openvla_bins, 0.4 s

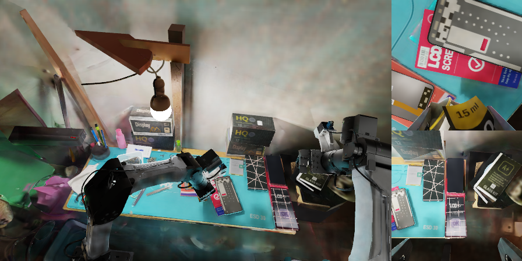R 369 106 644, 3 23 97, 100 7 -4, 95. L 36 239 832, 24 53 81, 51 64 -57, 59. Camera 846, 3 -67 -74

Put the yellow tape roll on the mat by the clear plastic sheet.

128 128 128 128 128 128 255 48 99 132 129 117 115 145
